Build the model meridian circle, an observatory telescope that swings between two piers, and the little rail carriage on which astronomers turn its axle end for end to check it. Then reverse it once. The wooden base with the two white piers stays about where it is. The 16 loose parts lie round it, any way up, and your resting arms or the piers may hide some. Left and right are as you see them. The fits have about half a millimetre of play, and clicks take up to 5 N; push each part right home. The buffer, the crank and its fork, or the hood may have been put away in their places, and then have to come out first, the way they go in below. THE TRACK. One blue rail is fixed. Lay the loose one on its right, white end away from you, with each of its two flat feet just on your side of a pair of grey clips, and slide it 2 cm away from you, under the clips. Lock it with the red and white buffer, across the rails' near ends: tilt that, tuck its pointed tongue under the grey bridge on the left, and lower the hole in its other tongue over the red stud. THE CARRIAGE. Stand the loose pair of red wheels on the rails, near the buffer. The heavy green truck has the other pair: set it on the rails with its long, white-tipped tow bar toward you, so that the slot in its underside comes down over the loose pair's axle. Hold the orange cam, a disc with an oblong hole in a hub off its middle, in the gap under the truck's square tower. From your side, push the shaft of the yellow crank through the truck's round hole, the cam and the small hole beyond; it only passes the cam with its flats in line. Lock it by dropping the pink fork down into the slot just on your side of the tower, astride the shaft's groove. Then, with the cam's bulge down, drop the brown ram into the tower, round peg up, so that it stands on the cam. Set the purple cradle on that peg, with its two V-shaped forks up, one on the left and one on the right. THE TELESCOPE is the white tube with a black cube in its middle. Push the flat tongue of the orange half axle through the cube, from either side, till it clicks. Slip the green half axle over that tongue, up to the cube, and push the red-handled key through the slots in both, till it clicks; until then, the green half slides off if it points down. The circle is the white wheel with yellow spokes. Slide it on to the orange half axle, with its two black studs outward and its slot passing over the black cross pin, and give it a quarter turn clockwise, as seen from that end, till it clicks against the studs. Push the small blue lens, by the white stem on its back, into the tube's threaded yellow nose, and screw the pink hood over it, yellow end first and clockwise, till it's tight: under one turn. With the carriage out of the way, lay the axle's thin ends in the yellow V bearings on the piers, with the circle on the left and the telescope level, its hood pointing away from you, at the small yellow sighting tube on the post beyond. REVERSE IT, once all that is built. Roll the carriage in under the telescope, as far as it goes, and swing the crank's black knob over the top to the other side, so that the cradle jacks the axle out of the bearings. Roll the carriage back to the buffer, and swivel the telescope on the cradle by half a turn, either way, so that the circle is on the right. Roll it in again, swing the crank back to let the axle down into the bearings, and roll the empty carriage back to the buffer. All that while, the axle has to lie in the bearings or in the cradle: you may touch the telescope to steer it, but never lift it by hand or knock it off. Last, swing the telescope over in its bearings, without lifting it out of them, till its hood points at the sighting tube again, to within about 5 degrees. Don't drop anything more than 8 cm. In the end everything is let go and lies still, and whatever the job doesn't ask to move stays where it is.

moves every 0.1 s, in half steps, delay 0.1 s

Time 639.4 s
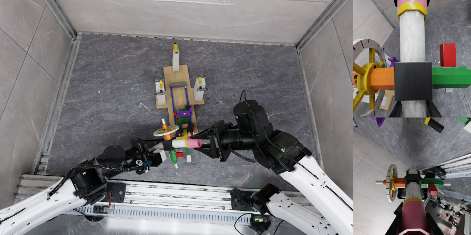C570 R512648282418557509526550418031 L490664284582535546526550417026

R498498502486510503490
R498498502492506503490
hold
hold
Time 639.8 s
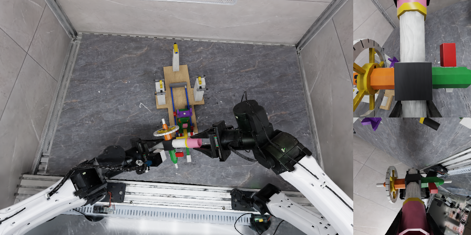C570 R512648282419557509522545414031 L490664284582535546526550417026

hold
hold
R498498500500502502514
R498498500500500502512
